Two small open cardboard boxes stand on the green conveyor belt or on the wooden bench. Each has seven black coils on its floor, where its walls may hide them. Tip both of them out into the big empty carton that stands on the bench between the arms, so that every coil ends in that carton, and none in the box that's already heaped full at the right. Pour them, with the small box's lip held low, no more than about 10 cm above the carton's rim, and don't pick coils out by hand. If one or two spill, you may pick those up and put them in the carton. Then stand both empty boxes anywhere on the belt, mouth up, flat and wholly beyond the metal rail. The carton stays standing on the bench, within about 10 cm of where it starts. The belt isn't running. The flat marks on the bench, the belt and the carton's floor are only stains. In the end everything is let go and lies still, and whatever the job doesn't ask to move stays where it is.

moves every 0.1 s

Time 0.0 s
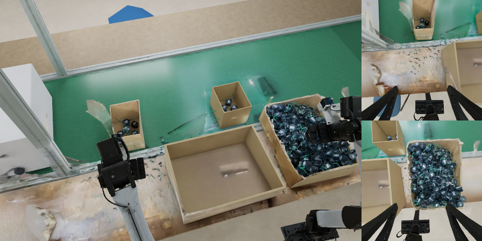C556 R626727385491587548598500519095 L451725350489587548598503517094

L495504513501500501494
L489509527501500501494
L488510530
L486512536502500502495
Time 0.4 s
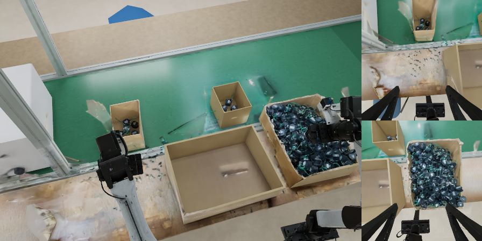C556 R626727385491587548598500519095 L449728355490588547599502517088

L485510539504499503495
L483510543506499503500
L486508534505499502500
L486509535505499503494
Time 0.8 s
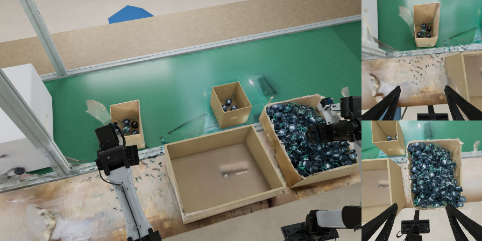C556 R626727385491587548598500519095 L445732366488586549599504517084

L486509537505499503494
L484513543505499503500
L486511535504498502500
L486508536505498503494
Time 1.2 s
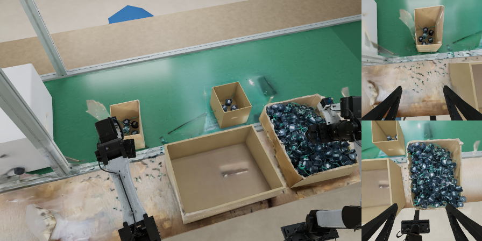C556 R626727385491587548598500519095 L441738376487586549598505517078

L485505538507498503494
L483507545507499504500
L486505537506499503500
L486506537506499503495
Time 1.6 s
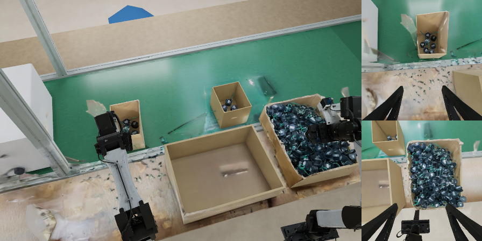C556 R626727385491587548598500519095 L437743385485585551598506517073

L486504538507499504495
L483506545508498504500
L487505537507499503500
L487508537507499503494
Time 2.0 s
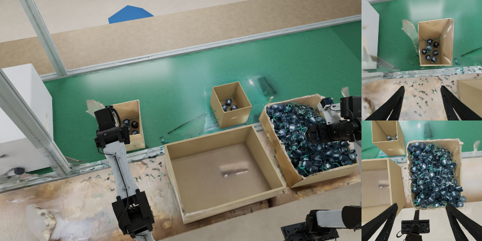C556 R626727385491587548598500519095 L433747395483583554598508518069

L486507538507498504494
L484508545508498504500
L487507537507499503500
L487508535507499503495
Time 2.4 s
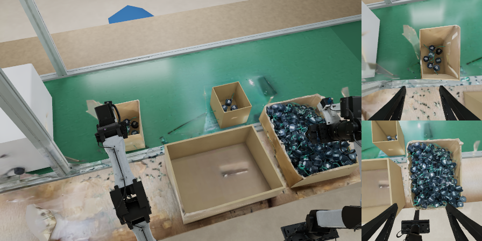C556 R626727385491587548598500519095 L430752405481580556598509519064

L487506533507498503495
L487505536508498504500
L488506533507499503500
L492503524505499502500
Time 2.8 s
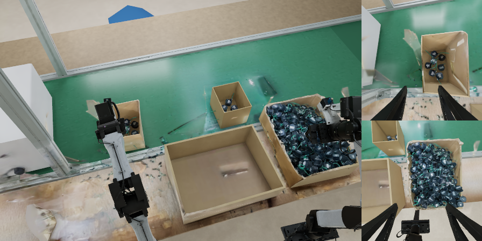C556 R626727385491587548598500519095 L426756413479578559597511520060

L493500521505499502494
L494498519505499502494
L494500519505499502500
L495502518504499502500
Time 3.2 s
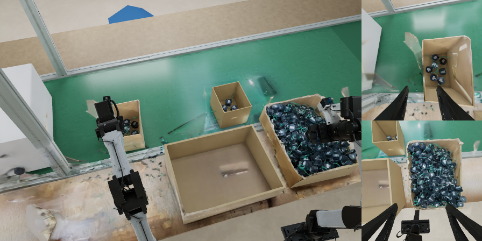C556 R626727385491587548598500519095 L425757416478576561597512520055

L495503517504499502500
L495502516504499502500
L496501516504499502500
L496500516504499501500
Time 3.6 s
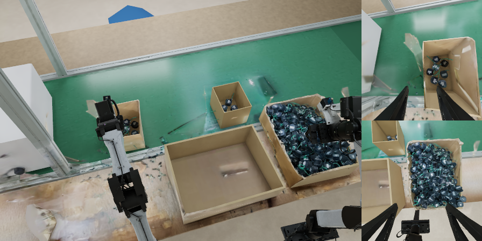C556 R626727385491587548598500519095 L424759419477576561597512520055

L497499513504499501500
L497498511503499501500
L498498509
L499498508
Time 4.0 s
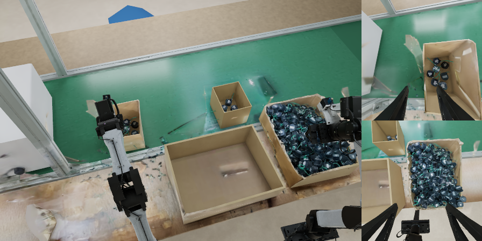C556 R626727385491587548598500519095 L423758420477575562597513521055

L499500507
L499500507
L499500507
L499500507
L499500507
L499500507
L499500506
L499499505
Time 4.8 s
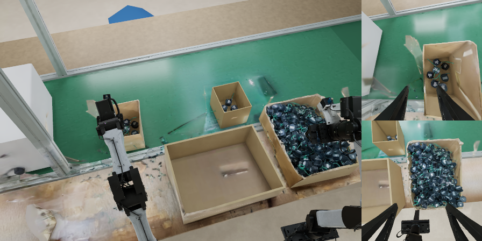C556 R626727385491587548598500519095 L423759421477574563597513521055

L499498503
L499497502
L500498501
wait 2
L498509505
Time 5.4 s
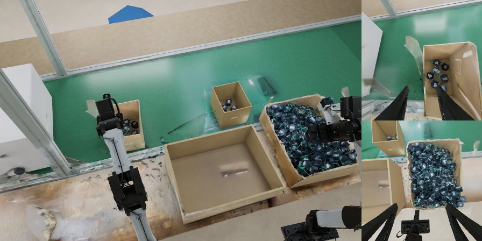C556 R626727385491587548598500519095 L423759422476574563597513522055

L496519509
L495530511
L495538511
L497538507
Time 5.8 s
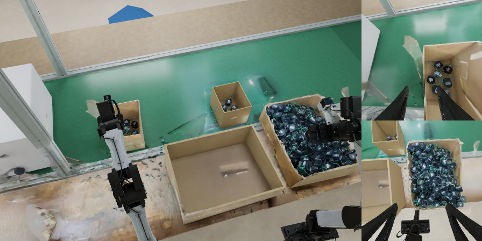C556 R626727385491587548598500519095 L422766425476573564597513522055

L498534505
L499527502
L499522502
L499519501
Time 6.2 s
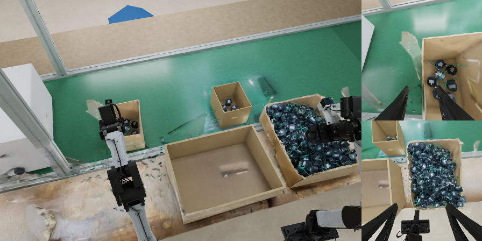C556 R626727385491587548598500519095 L421773426476573564597513522055

L499519500
L500516499500500500460
L500513498499500499460
L500510498499500499464
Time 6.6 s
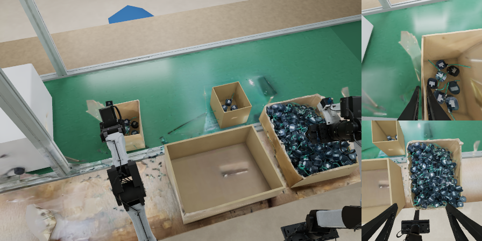C556 R626727385491587548598500519095 L421776427476573564597513522011

L500508498499500499485
L500508497499500500495
L500508497499500499495
L500508497499500499495
L499492503503500500495
L499476508508500500495
L498461513513500501495
L498446518517500501495
L497447518517500502495
L497447517517500502495
L497447517517500502495
L497447517517500502495
L497447517517500502495
L497447517517500502495
L497447517517500502495
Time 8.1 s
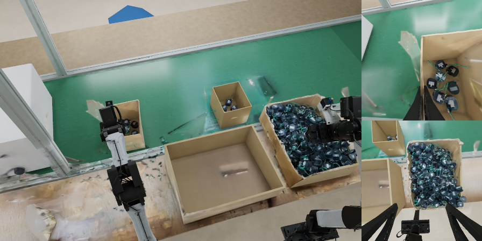C556 R626727385491587548598500519095 L421776427476573564597512522006

L497448517516500502495
L497450516516501503495
L498455514514501503495
L499462510512501502495
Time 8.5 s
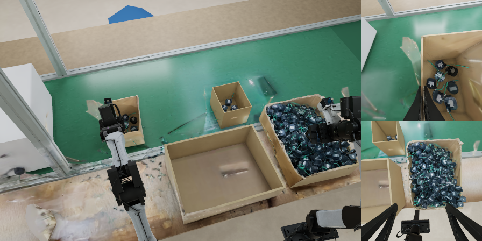C556 R626727385491587548598500519095 L421772429476569568597511523005

L499465507510501502495
L499466507509501502495
L499466507509501503495
L499465507509501503495
L498466507509501503495
L498466507509501503495
L504450501511504506495
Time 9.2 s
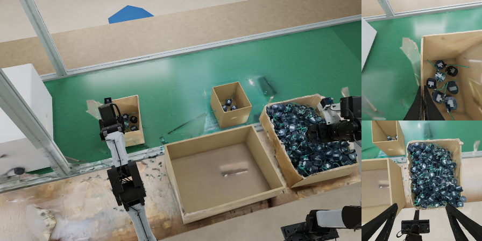C556 R626727385491587548598500519095 L421771430476569569597511523005

L510435496514506509495
L519416488517510513495
L517424491516509511495
L521420491518511513495
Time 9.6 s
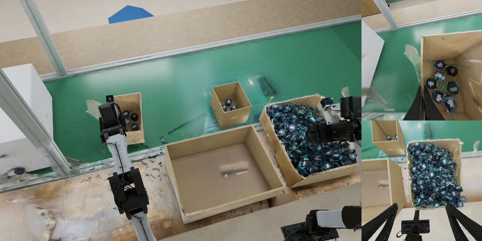C556 R626727385491587548598500519095 L425756425476562575597515519005

L525423489518513515495
L530427479517514517495
L534425473517516518495
L535420472519516519495
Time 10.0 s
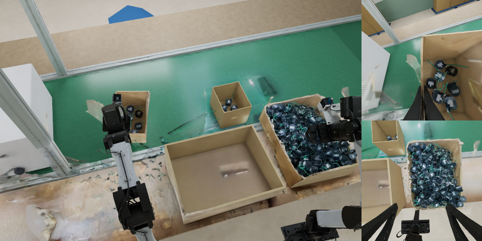C556 R626727385491587548598500519095 L433742418478554582597523511005

L524434483518512515495
L525436482519512515495
L528439478519513516495
L536441469518515518495
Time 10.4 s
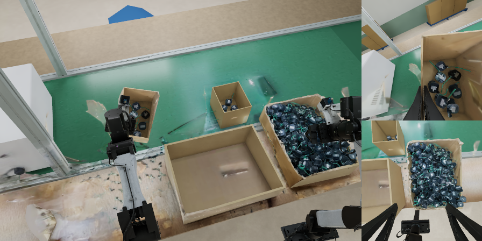C556 R626727385491587548598500519095 L442725408484541590594534501005

L542435464520516519495
L546430465523518520495
L549431466524520520495
L546442474522520518495
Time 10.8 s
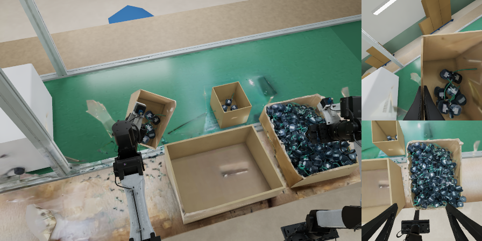C556 R626727385491587548598500519095 L457709395496526597587548491005

L542453482520519517495
L534464489517515515495
L536470493516516514495
L538470494516517514495
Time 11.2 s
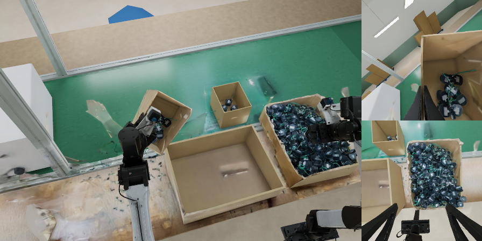C556 R626727385491587548598500519095 L469702391511517598580557481005

L533471495515514513495
L536469495517516513495
L539468495519517514495
L532470496518514512495
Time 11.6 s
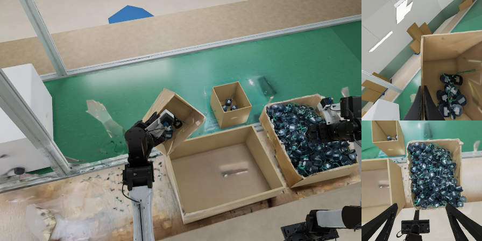C556 R626727385491587548598500519095 L481699389526513596571564472005

L536473496520515513495
L538475496520516513495
L531477497519513512495
L530478496520512511495
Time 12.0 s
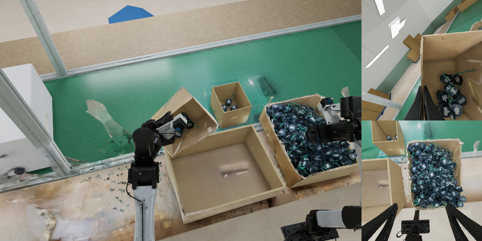C556 R626727385491587548598500519095 L492696388541507591562571467005

L527481497520510511495
L525484498519509511495
L521484498518508510495
L516484498518507508495
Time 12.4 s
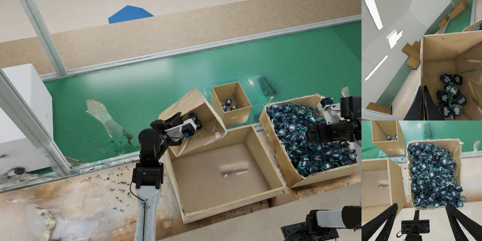C556 R626727385491587548598500519095 L500696387550503586553577466005

L512486500517505508495
L511488501516503507495
L510489501515503507495
L510489501515503506495
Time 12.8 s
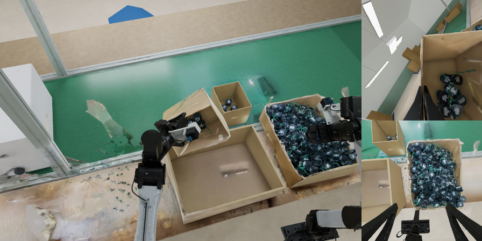C556 R626727385491587548598500519095 L504695386555501583549581467005

L508490501515502506495
L508490502515502506495
L505490503514501505495
L502489503513500505495
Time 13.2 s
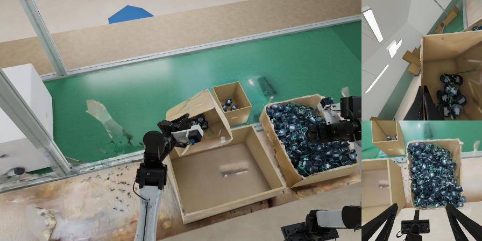C556 R626727385491587548598500519095 L507695385558499581546583468005

L500489504512499504495
L499490504511498504495
L499491504511498504495
L499491504511498503495
L499491505510498503495
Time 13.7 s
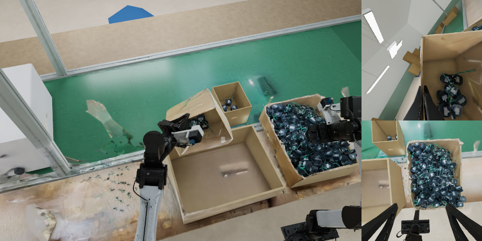C556 R626727385491587548598500519095 L507695385559498581546583469005

L498491505510498503495
L498490505510498503495
L498490505510498503495
L508502502508501505495
L517514499505504507495
L523523498503506508495
L528527495508509511495
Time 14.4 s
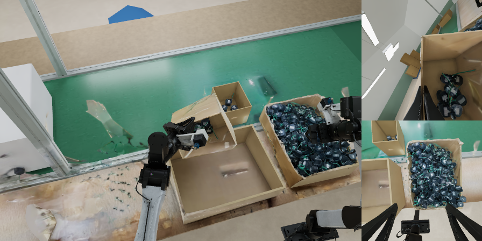C556 R626727385491587548598500519095 L513700383563502577541584464005

L529527494513510513495
L523519496515508512495
L520508496523508512495
L518498497530508512495
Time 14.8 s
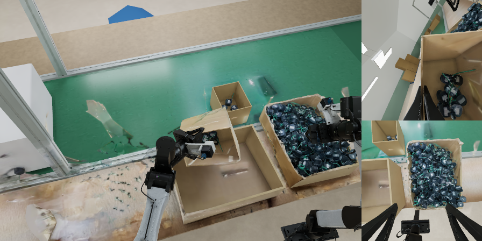C556 R626727385491587548598500519095 L520710380571506570530588462005

L517494496536508513495
L517494495538508513495
L516493494539507513495
L514492493540506512495
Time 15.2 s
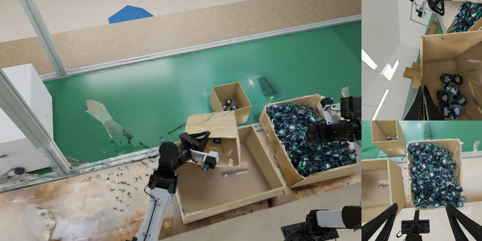C556 R626727385491587548598500519095 L526714377578499563518596479005

L513491492542505512495
L513491491543504512495
L513492490544503511495
L514493489544502511495
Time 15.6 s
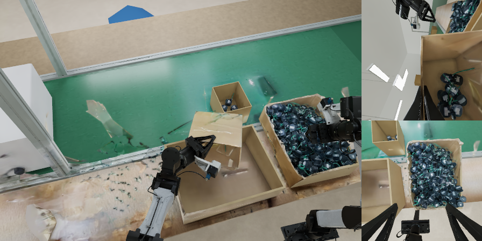C556 R626727385491587548598500519095 L531717375583491555509600503005

L514496487545501510495
L515498487545500510495
L516499486546498509495
L518499485547497508495
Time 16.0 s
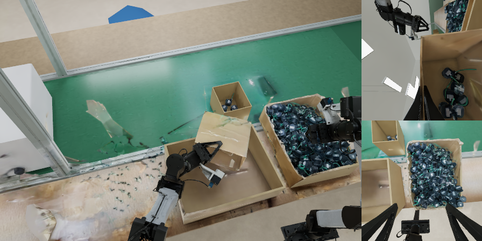C556 R626727385491587548598500519095 L537722371587485546502596528005

L511494488540496505495
L510491489537495504495
L507488491535493502495
L507490491534492502495
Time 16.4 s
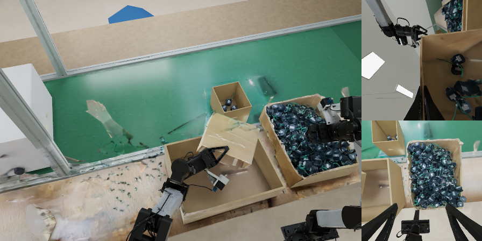C556 R626727385491587548598500519095 L543724368590480540499588547005

L506492492530492501495
L503494496526491500495
L501496500522490500495
L501500501519490500495
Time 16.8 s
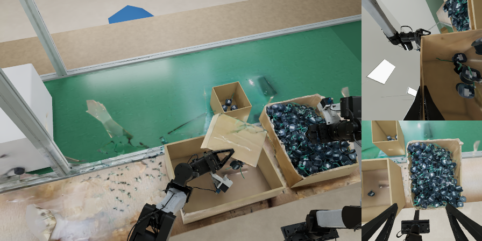C556 R626727385491587548598500519094 L546722364590474535499578562005

L502502502516491500495
L502507503513491500495
L504514506508491501495
L503520510503491502495
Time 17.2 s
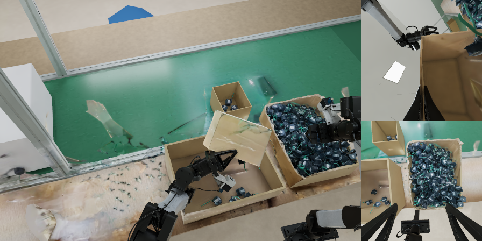C556 R626727385491587548598500519094 L547717361588465531500566575005

L501524513499492503495
L500529516495492504495
L500532518493493505495
L501534519491493505495
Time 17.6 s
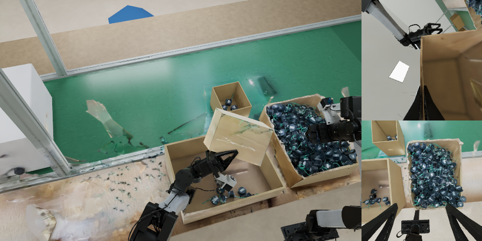C556 R626727385491587548598500519094 L547714360587462530500562579005

L501535519491493505495
L501535519490493505495
L501536520490493505495
L502536520490493505495
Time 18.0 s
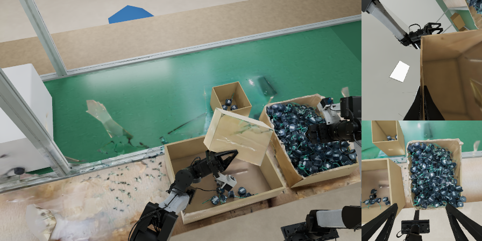C556 R626727385491587548598500519094 L547714360587461530501561579005

L502536520490493506495
L502536520490493506495
L502536519490493506495
L502536519489493505495
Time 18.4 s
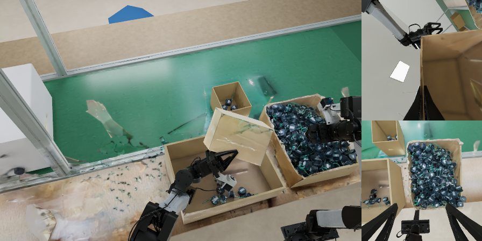C556 R626727385491587548598500519094 L547714360587461530500561579005

L502536520489493505495
L502536519489494505495
L502536519489494506495
L502536519489494506495
L502536519489494506495
L502536519489494506495
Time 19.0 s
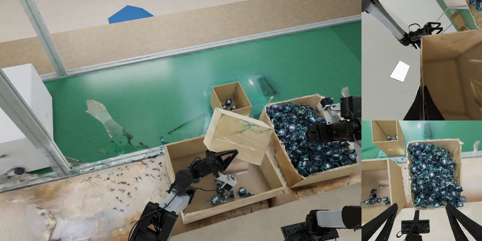C556 R626727385491587548598500519094 L547714360587461530500561579005

L502536519489494506495
L502534517489494505495
L501529513491496505495
L500520508494497503495
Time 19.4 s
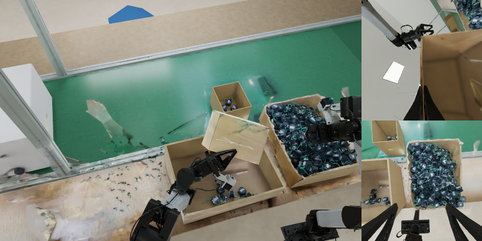C556 R626727385491587548598500519094 L548720364587466536495566575005

L500511504496499502495
L500510503497499501495
L500510502497499502495
L500510502497499502495
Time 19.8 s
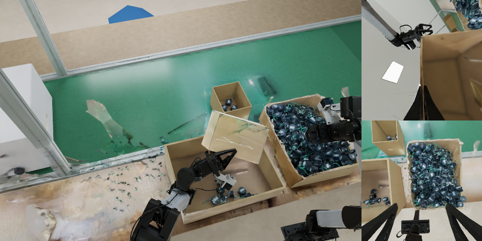C556 R626727385491587548598500519094 L548721364587466537494566575005

L500509502497500501495
L500509501497500501495
L500508501497500501495
L500508501497500501495
L500508501497500501495
L494505508493497498495
L488502515488495494495
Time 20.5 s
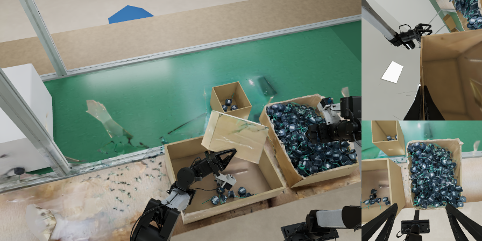C556 R626727385491587548598500519094 L547721365586466538494567574005

L480499522483493490495
L474496528480491487495
L470493532478490484495
L469490532478490483495
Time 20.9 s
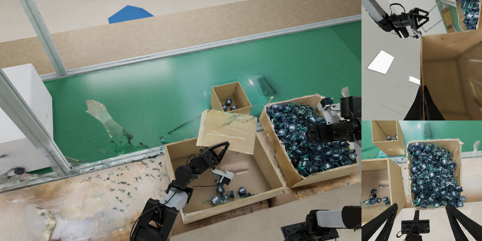C556 R626727385491587548598500519094 L541721373578466552495580560005

L469487531479490481495
L468484531480489481495
L467482529481489480495
L466481529481489479495
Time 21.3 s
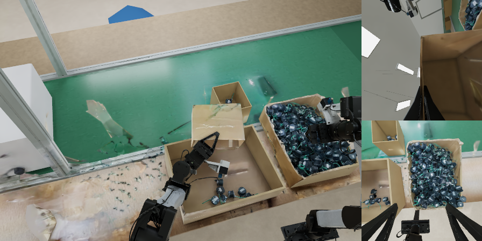C556 R626727385491587548598500519094 L533720383566467568503591542005

L465481528482489479495
L465483528482490479495
L465485527482490479495
L466486527482490478495
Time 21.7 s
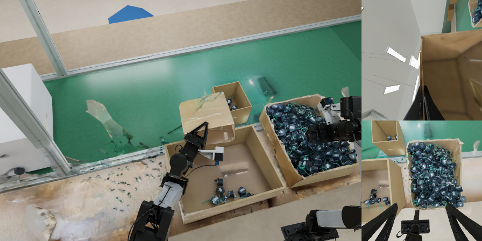C556 R626727385491587548598500519094 L523718393551471581515596525005

L467486526483490478495
L466486525483489478495
L465488524483489478495
L465490524483489478495
